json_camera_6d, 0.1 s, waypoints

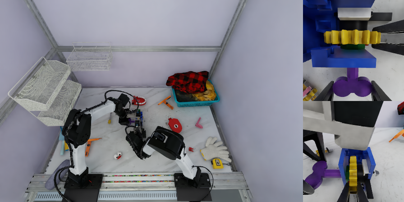R -91 169 919, -5 -60 80, 100 -3 4, 11. L -163 146 939, 26 57 78, 6 80 -60, 54. Camera 883, 1 -62 -79
{"right": {"position": [-0.091, 0.169, 0.919], "rotation": [-0.006, -0.800, -0.600, 0.999, -0.035, 0.036], "gripper": 0.011}, "left": {"position": [-0.163, 0.146, 0.939], "rotation": [0.965, -0.199, -0.171, 0.057, 0.796, -0.602], "gripper": 0.054}}

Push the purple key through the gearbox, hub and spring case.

{"right": {"position": [-0.110, 0.169, 0.913], "rotation": [0.022, -0.805, -0.593, 0.991, -0.060, 0.119], "gripper": 0.000}, "left": {"position": [-0.146, 0.142, 0.935], "rotation": [0.946, -0.244, -0.212, 0.047, 0.752, -0.658], "gripper": 0.014}}
